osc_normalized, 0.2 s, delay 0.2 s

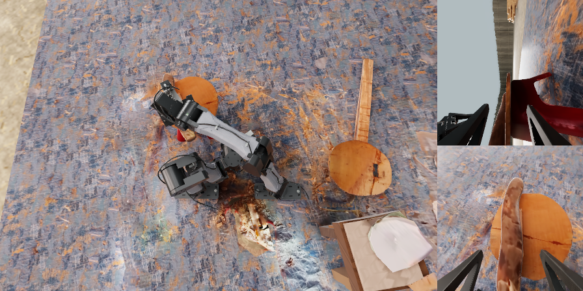R 287 225 283, 57 30 -76, 46 -89 0, 88. L 254 43 172, 99 16 1, 0 2 -100, 58. Camera -119 2 1122, 29 7 -96, 1 -100 -7

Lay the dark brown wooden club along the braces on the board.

[0.002, -0.001, 0.003, 0.000, 0.000, 0.000, -0.91, 0.000, 0.000, 0.000, 0.000, 0.000, 0.000, -0.26]
